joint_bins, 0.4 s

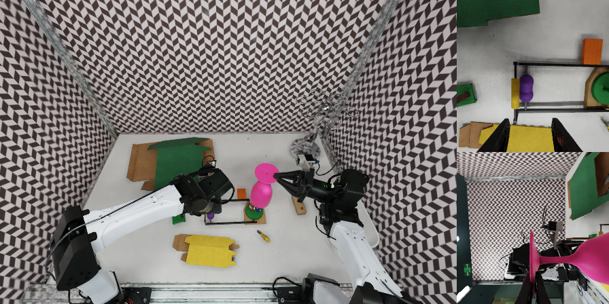R joints -13 65 35 33 -81 92, 284 -198 280, 38 92 0, 0 0 -100, 5. L joints -54 102 83 -55 -15 -55, 269 21 120, 34 -6 -94, 6 -99 9, 43. Camera -42 -53 797, 64 0 -77, 0 -100 -1

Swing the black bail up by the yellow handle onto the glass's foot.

133 136 118 155 128 135 0 128 128 128 128 128 128 118
